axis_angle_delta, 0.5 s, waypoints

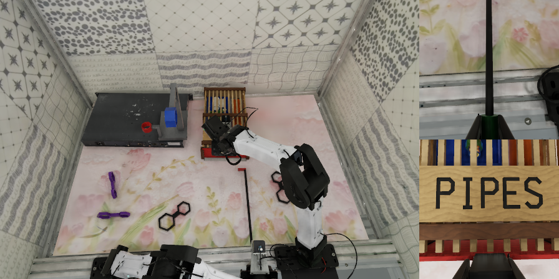R 393 -67 90, 49 -5 -87, -8 -100 1, 38. L -22 -122 63, 63 -3 -78, -6 -100 0, 17. Camera -138 5 928, 57 -1 -82, -5 -100 -2

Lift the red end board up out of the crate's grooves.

right position: -0.5 -0.5 1.3; rotation: -0.58 0.80 0.12 1.5; gripper: 0.0
left position: 0.0 0.0 0.0; gripper: 0.0
